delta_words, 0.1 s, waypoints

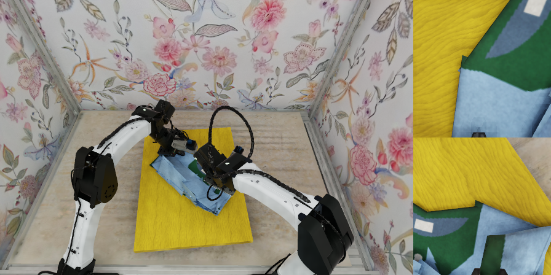R 57 739 428, 6 88 46, 87 18 -46, 13. L -93 779 567, 48 88 3, -31 20 -93, 0. Camera 877, 0 77 64, 100 0 0

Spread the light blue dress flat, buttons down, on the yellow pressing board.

R right 6 up 22 near 7 tipaway 2 cw 1 close 4 L right 0 tipaway 0
